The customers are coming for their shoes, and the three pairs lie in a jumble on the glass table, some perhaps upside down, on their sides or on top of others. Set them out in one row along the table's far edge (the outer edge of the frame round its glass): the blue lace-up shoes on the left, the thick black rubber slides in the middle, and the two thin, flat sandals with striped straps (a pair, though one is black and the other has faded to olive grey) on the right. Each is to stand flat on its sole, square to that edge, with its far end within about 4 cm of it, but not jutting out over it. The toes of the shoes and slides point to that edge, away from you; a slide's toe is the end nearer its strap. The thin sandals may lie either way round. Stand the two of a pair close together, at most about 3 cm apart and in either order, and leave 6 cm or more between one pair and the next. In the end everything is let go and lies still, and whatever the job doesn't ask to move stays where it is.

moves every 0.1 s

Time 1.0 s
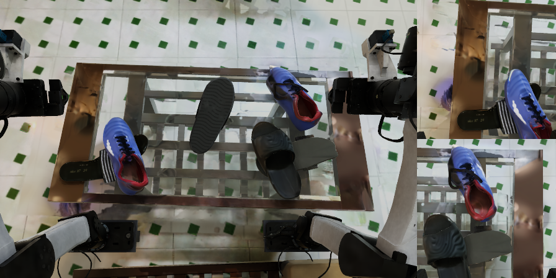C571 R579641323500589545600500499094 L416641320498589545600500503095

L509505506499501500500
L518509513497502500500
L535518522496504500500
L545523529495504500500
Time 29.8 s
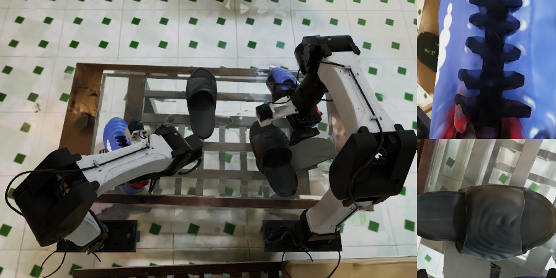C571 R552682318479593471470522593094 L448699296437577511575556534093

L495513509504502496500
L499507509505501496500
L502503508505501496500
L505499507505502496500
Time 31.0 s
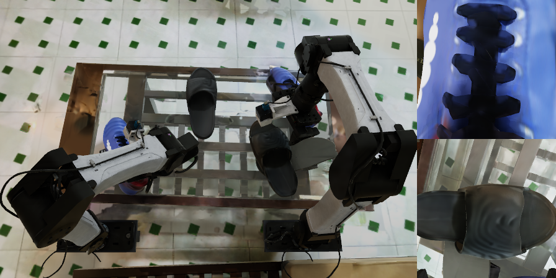C571 R552682319479594472470521593094 L447702298440579515577553535082

L500501500500500500484
L500501500500500500460
L500501500500500500460
L500490500500500500460
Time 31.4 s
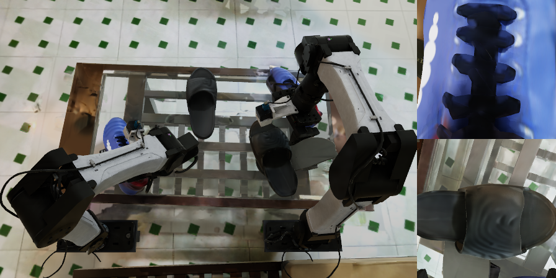C571 R552682319479594472470521593094 L447702298440579515577553535081

L500479500
L500468500
L499458499
L497466497
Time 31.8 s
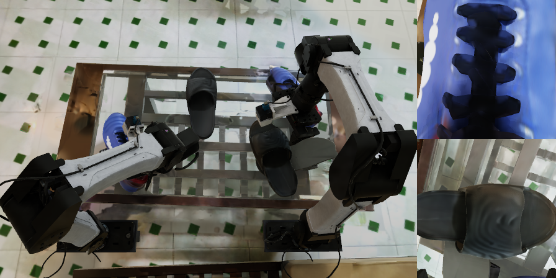C571 R552682319479594472470521593094 L449695299443580517579549536081

L494477495498500503490
L493488494497500504490
L495491496497500503490
L496492497498500502490
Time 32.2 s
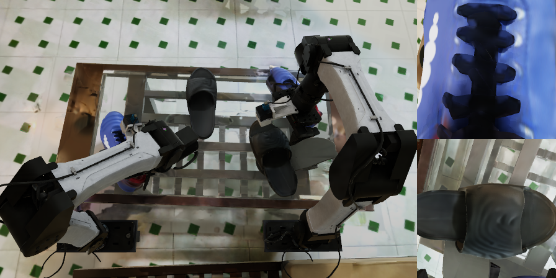C571 R553682319479594472470521593094 L448693299441579516579551535081

L497492497
L498493498
L499494499
L500496500
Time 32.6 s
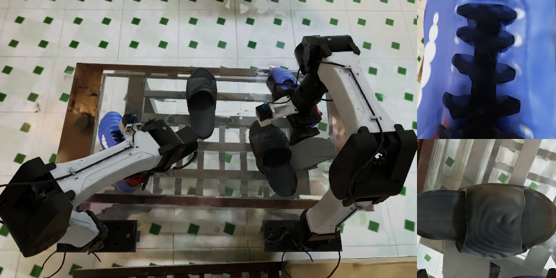C571 R553682319479594472470521593094 L448691298440579515578553535081

hold
hold
hold
hold
L499493509502501494490
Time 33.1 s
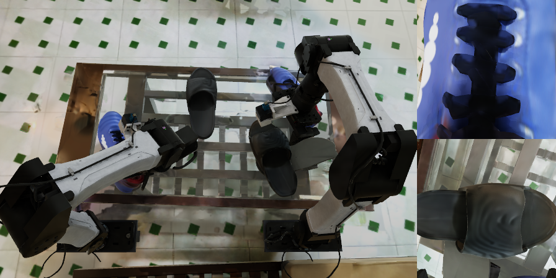C571 R553682319479594472470521593094 L447691298440579515578553534081

L499486518503502488490
L493472533507504479490
L490464545510508473490
L480469554508508471490
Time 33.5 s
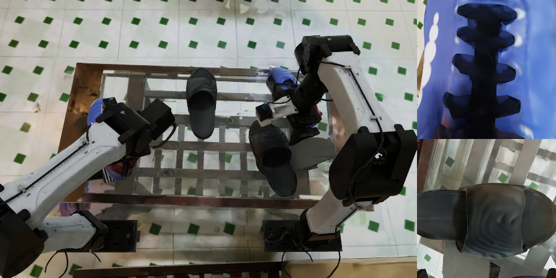C571 R553682319479594472470521593094 L442681306457588518586533539081

L475478559504509471490
L474506565498512471490
L478527570495517471490
L485538578500529477490
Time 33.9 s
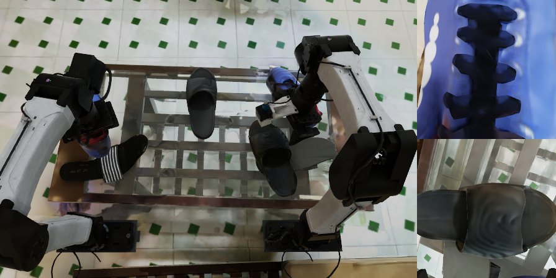C571 R553682319479594472470521593094 L427682320480598509591515539081

L490537586508539484490
L494532581517540490490
L496529577521537494490
L500525560520526497490
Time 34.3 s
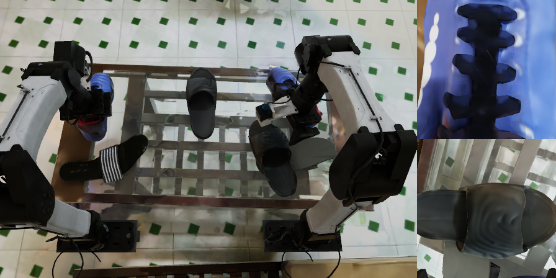C571 R553682319479594472470521593094 L423693335494599514599505510081

L502526545516517498490
L504519532513511498490
L504512527511507497490
L504506526511504497490
